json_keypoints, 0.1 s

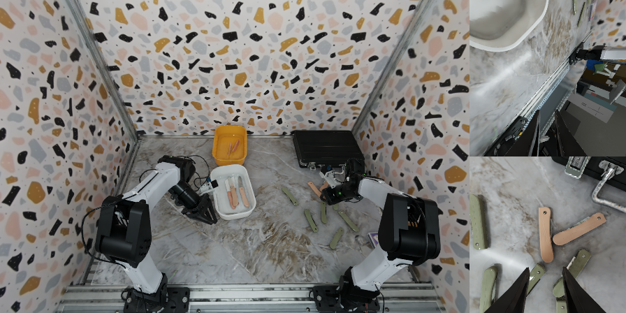R 362 -334 45, 37 16 -91, 38 -92 -1, 48. L 202 133 158, -39 -64 -66, -23 -62 75, 22. Camera -126 67 871, 65 -1 -76, -1 -100 1
{"right": {"points": [317.3, -353.7, 155.0, 348.6, -302.4, 45.7, 374.7, -365.4, 44.9]}, "left": {"points": [249.3, 210.2, 237.1, 197.2, 119.9, 174.2, 206.9, 146.0, 142.7]}}

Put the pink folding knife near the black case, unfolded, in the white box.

{"right": {"points": [317.5, -353.7, 155.0, 348.7, -301.9, 45.8, 375.1, -365.7, 44.9]}, "left": {"points": [249.3, 210.1, 237.3, 197.1, 119.9, 174.1, 206.9, 146.0, 142.7]}}
